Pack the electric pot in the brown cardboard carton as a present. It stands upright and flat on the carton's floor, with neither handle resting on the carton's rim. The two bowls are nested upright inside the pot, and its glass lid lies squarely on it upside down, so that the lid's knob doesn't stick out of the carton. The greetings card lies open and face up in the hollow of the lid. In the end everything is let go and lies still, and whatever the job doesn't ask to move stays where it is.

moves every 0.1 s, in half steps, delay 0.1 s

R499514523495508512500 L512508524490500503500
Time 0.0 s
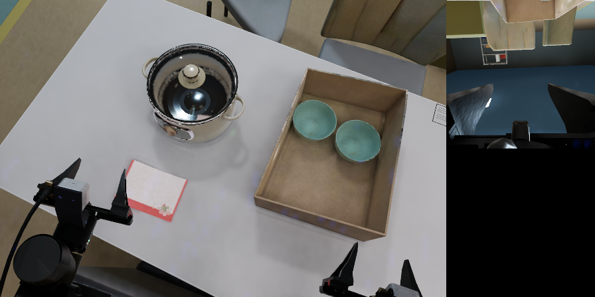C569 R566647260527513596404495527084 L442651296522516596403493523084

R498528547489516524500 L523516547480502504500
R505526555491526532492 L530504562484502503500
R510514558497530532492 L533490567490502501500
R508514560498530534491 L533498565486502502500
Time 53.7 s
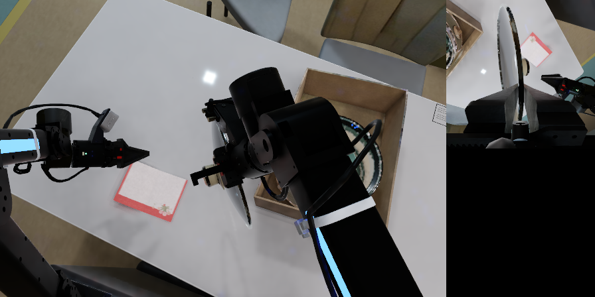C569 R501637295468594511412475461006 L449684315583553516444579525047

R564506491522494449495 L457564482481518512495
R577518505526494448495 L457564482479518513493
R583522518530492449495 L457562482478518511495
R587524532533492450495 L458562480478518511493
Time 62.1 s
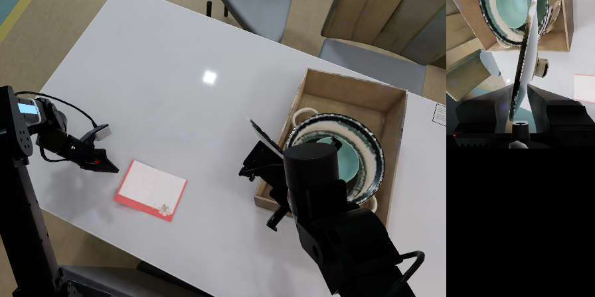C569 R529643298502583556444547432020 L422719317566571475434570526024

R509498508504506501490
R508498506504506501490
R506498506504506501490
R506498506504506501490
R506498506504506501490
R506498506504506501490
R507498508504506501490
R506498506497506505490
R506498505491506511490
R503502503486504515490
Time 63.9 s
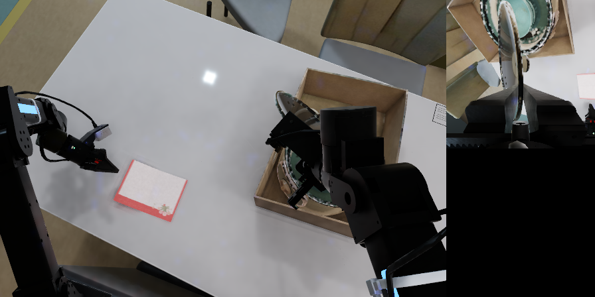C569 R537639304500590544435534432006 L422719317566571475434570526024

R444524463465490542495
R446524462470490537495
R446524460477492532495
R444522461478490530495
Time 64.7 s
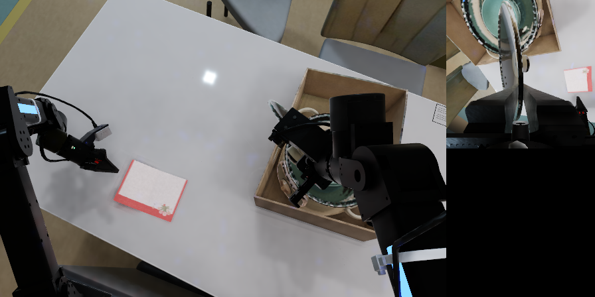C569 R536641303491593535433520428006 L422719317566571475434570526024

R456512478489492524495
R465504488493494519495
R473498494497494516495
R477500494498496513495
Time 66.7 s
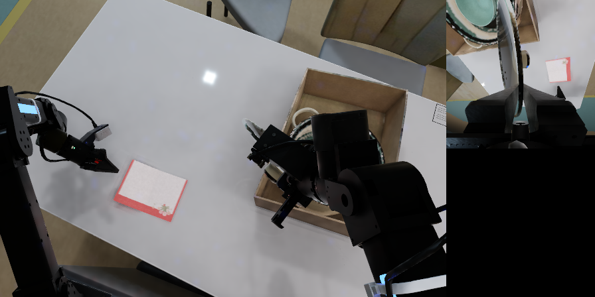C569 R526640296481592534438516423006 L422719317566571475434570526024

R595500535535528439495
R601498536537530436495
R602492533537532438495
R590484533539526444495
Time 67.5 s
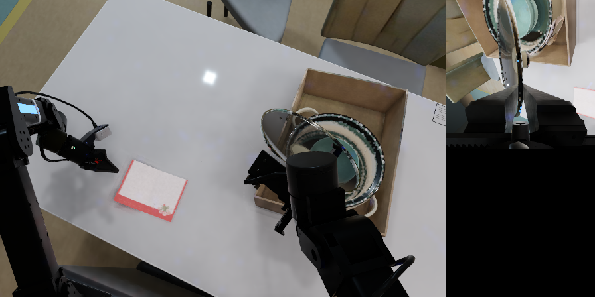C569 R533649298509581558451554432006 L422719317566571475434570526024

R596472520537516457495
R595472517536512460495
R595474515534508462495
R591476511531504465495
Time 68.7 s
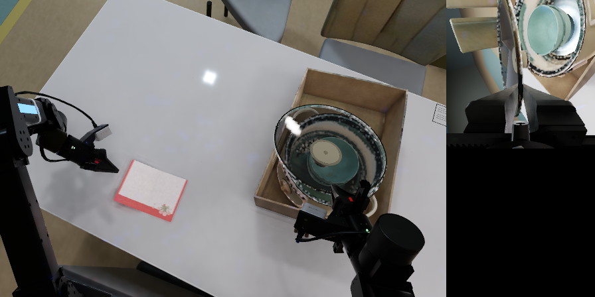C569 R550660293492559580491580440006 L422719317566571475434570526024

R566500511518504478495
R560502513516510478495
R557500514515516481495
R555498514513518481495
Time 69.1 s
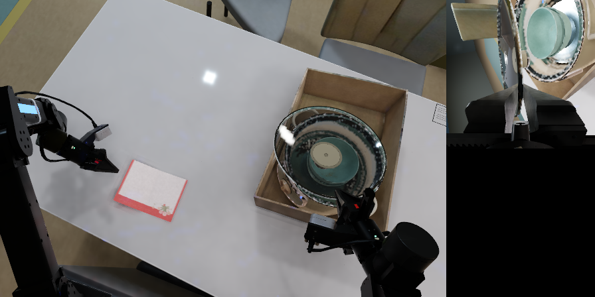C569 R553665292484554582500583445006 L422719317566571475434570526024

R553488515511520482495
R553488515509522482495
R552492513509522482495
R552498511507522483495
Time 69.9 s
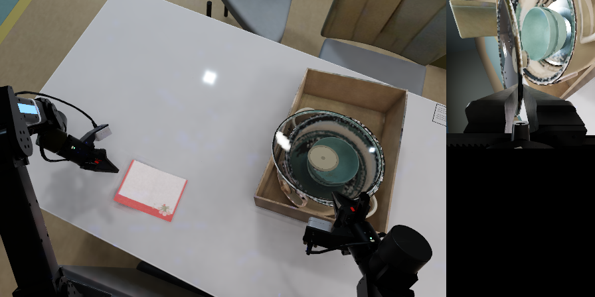C569 R554670292483554583502584446006 L422719317566571475434570526024

R550480514509522482495
R552482513509524482495
R552482513507524483495
R554482513508524485495
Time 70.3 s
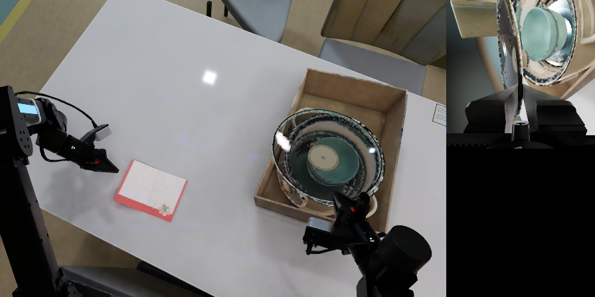C569 R554670292483553583502584446006 L422719317566571475434570526024

R549486510506522486495
R538492509503518489495
R528496504500514492495
R519500500499510496495
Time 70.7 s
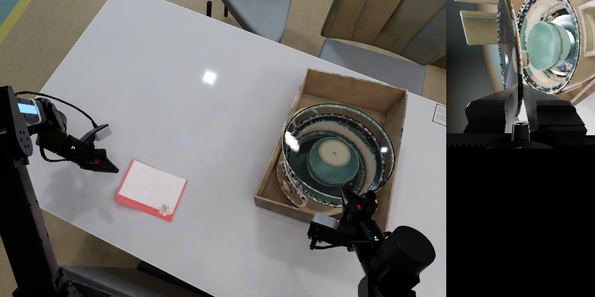C569 R558668293491551586503586449006 L422719317566571475434570526024

R511502501499506498495
R506502500
hold
hold
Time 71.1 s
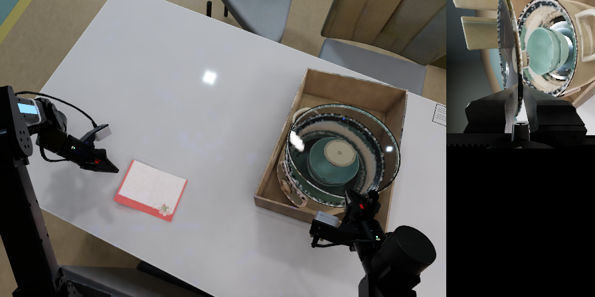C569 R560668293494551586503586449006 L422719317566571475434570526024

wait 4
R503526501506502500495 L507504489493498498500
R507554502512506498495 L514508477488498495500
R506564500510504499495 L520518477488498495500
R505554503508502500495 L522524483493500498500
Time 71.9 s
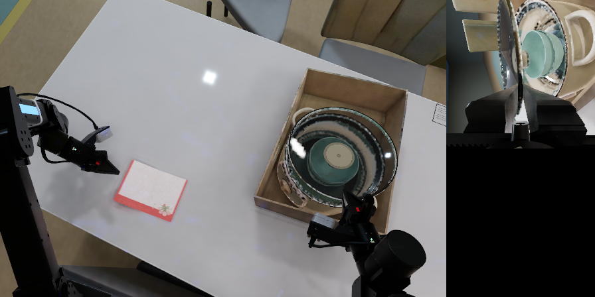C569 R560676293496549587502587451006 L423720315566570473434571523024

R502532508510502497495 L528520489
R497520505508500498495 L531514492
R498512501 L535508491
R497508499 L537504493
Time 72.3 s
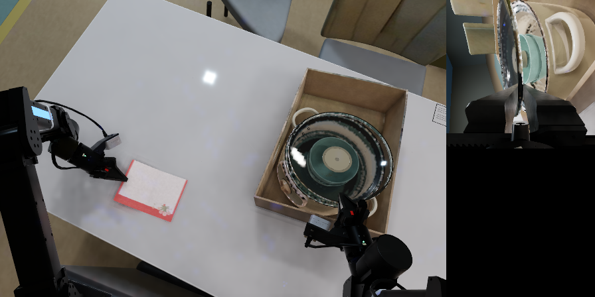C569 R562684294498546589501589454006 L428723311566569470434572522024

R497504499 L534488496499496490500
R497504497 L533476498497496482500
R499502496498498501514 L530464495492498473494
R498502494498498501509 L529460491488500468494
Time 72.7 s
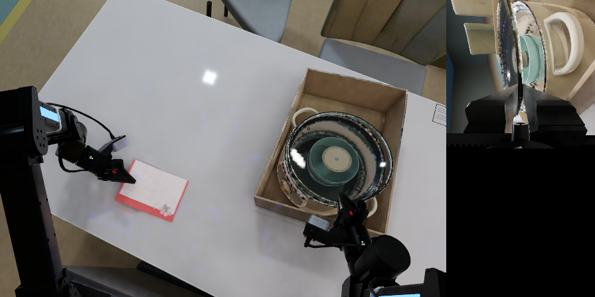C569 R562684294498545589502589455007 L434721310571564470439576520023

R495508485490498501505 L529458487486500462491
R493526471478500503500 L527458485486498462494
R494536462471500503500 L520452490489498472491
R495544456468502504500 L515448493492498480493
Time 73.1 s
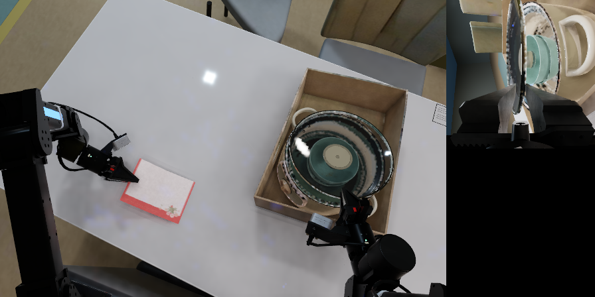C569 R562680295498544590504590456015 L438715309582546466456589514012

R495544451470502503500 L510446497496498489491
R496546447472502504500 L504442501
R495542445474502504500 L501438502
R495536443476500503500 L500434500
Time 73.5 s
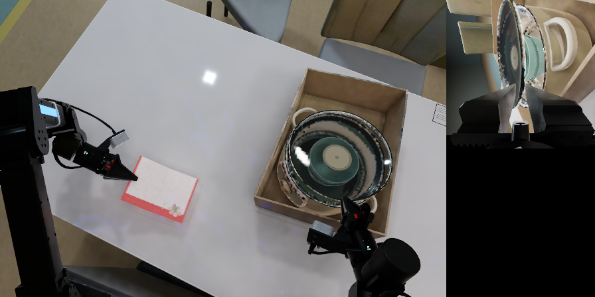C569 R562681290499551586504586449015 L439706308585541465461591512002

R490526442474500504500 L505426503497492499500
R487522437471500507500 L510420505497484499499
R487524443471500507500 L511434507497482499499
R488512441467500508500 L514422510497472499499
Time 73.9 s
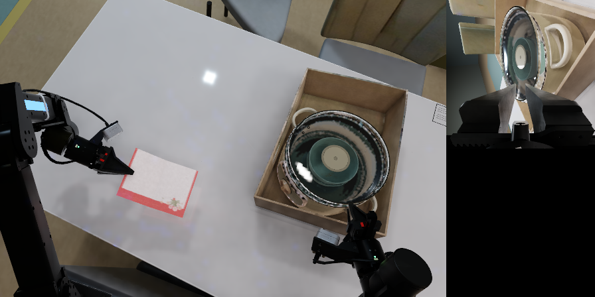C569 R563676285500552585506585448014 L440693309586541470460591511002

R487494437467500508500 L518402511497464499499
R492472435469500509519 L518394517499460498499
R496468434468500512519 L516406518499462498499
R497484442470498511537 L508446512497476499499
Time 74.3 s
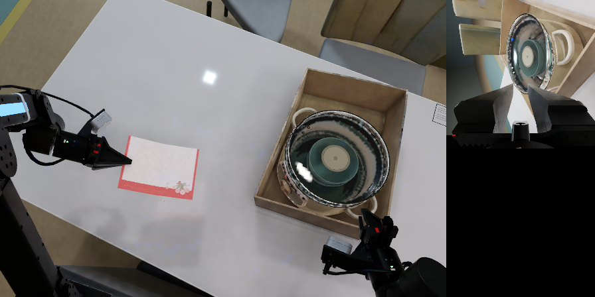C569 R565663280502555583507583445027 L443675310590541488459591502002

R491506452473498513528 L503480510499490498499
R488518460476498512515 L499498504
R489518466480500510500
R490520468480500510500
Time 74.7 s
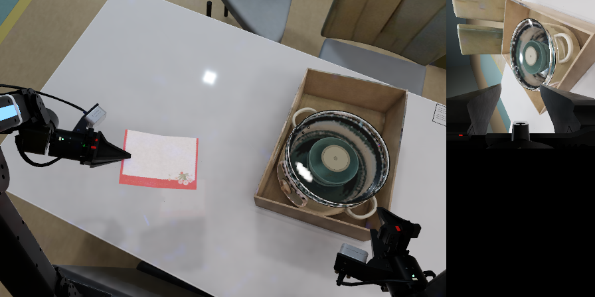C569 R566655276501558581506581442058 L444671311591541494459591499002

R489524470480500510500
R489524472480500510500
R489526472482500510500
R489524472482500510500
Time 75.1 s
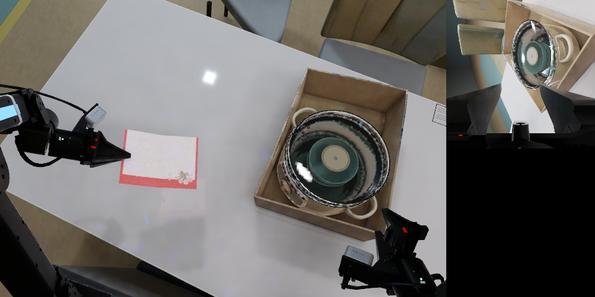C569 R567652275501559581506581441058 L444671311591541494459591499002

R487524473482500510500
R488530474482500510500
R487536477482500510500
R487538477482500510500
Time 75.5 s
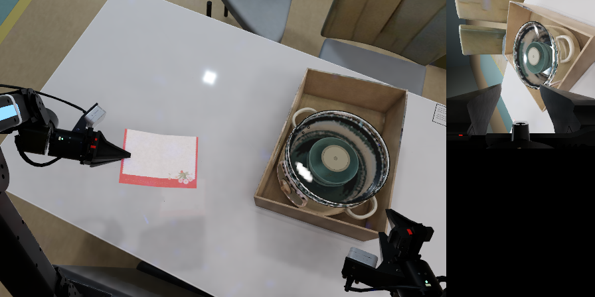C569 R567650274501559581506581441058 L444671311591541494459591499002

R487538477482500510500
R487538477482500510500
R487538477482500510500
R490532482485500507500
R494522487489500505500
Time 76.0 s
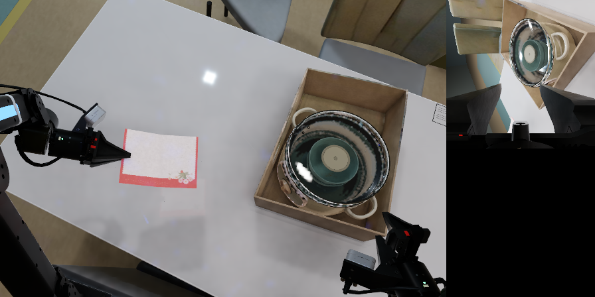C569 R566652273499562578505578438058 L444671311591540494459591499002

R497514490492502502500
R498506494
hold
hold
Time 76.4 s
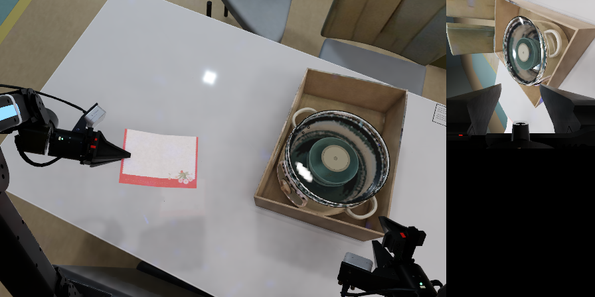C569 R566654272499565576504576435058 L444671311591540494459591499002

hold
hold
R487476519494510506500
R474452537486518510500
R468462552483526514488
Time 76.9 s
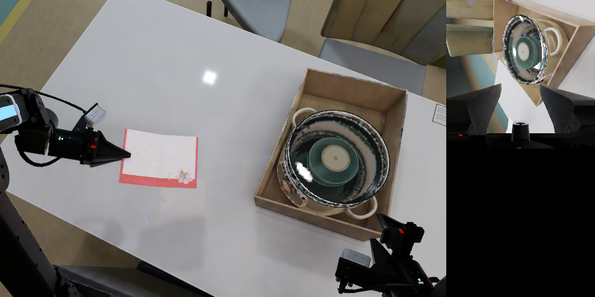C569 R564651274499567574501574433058 L444671311591540494459591499002

R467492550479530515488
R467508550478530515483
R467502554479530513489
R465500557481530512485
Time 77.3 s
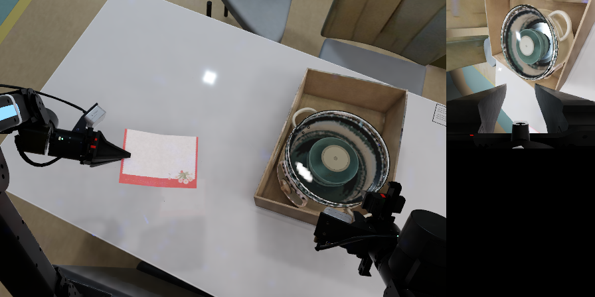C569 R556648285504576565485564425041 L444671311591540494459591499002

R467502554481530514489
R466502552481530514485
R464502553481530514489
R464504551481528512485
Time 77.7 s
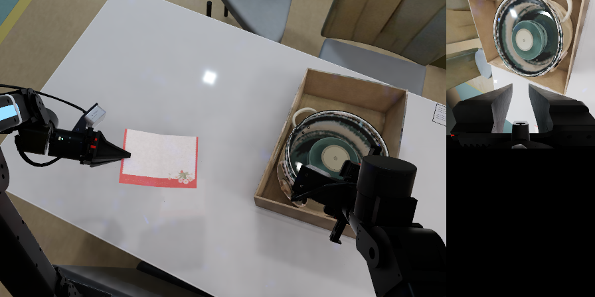C569 R550649297507584553467552421022 L444671311591540494459591499002

R467510548481528512490
R472520538481528512486
R477528532481528512490
R482538522479528513500
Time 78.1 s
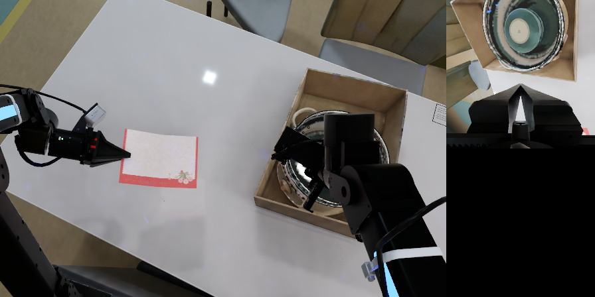C569 R543651307509591541450540423000 L444671311591540494459591499002

R488546514479526513500
R495558504481526512500
R497566499481526514500
R499570496482526516500
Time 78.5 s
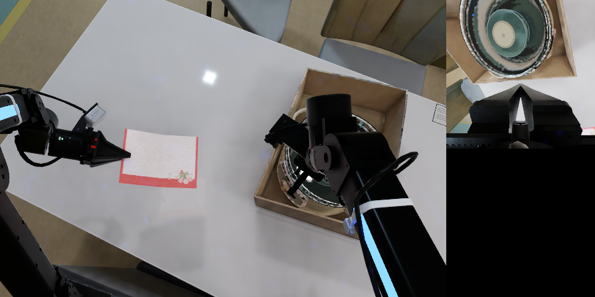C569 R542661309508596527436526428000 L444671311591540494459591499002

R501572496482526516500
R501568496483524514500
R501558497485520511500
R499546498488516510500
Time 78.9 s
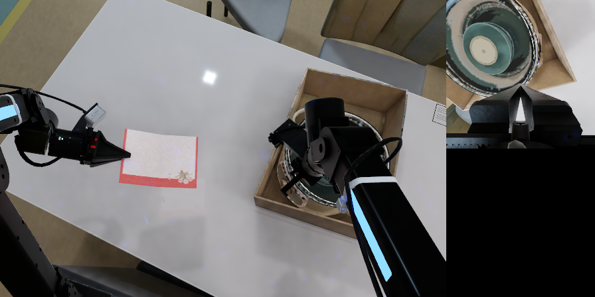C569 R543674308503599515423512437000 L444671311591540494459591499002

R498528501494510506500
R498524501495508506500
R498524501495506506500
R500526500494506506500
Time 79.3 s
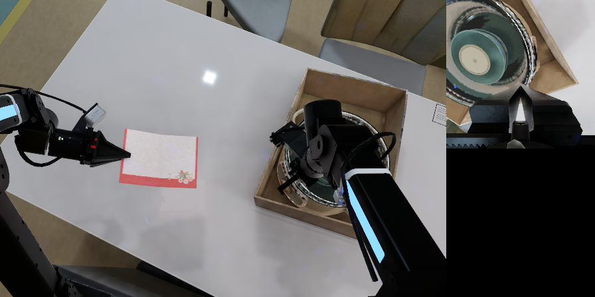C569 R543680308501599510419506442000 L444671311591540494459591499002

R500522500495506506500
R498520501495506504500
R498520501495506504500
R500520500495504504500
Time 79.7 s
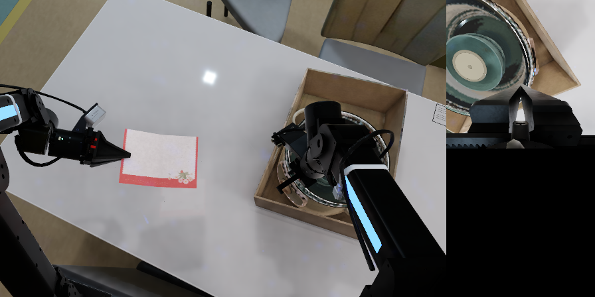C569 R544683308499600507416503445000 L444671311591540494459591499002

R499518498495504504500
R500512500
R497508499
R498504501
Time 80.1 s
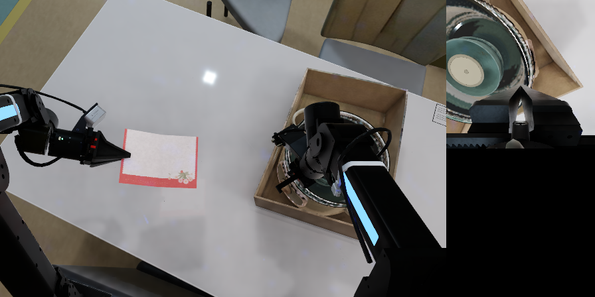C569 R544685307498600505415501448000 L444671311591540494459591499002

R498504501
R498504501
R497506499
R499504498
hold
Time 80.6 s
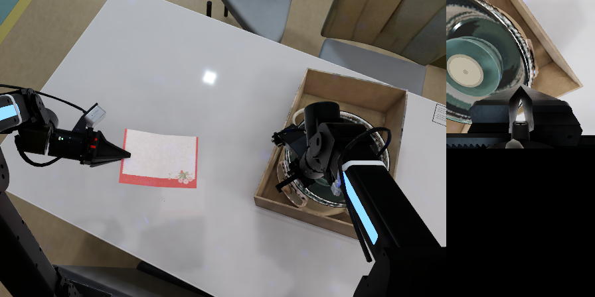C569 R544686308498600505415501448000 L444671311591540494459591499002

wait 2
R500506500
R500510500
R500514500
R501514502
R501514502
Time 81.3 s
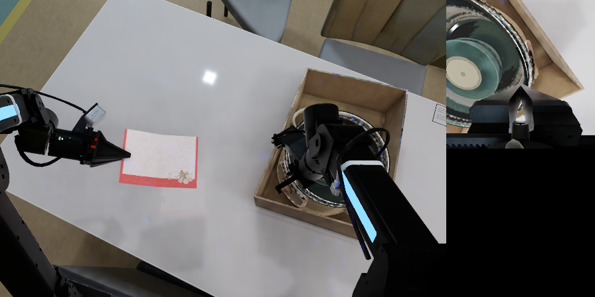C569 R544688307498600504415500448000 L444671311591540494459591499002

R501512502
R500514500
R500500500
R500500500
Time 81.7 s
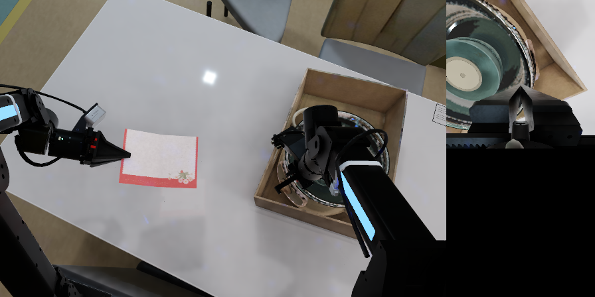C569 R544689308498600505415500448000 L444671311591540494459591499002

hold
hold
hold
R494504495
R489506493
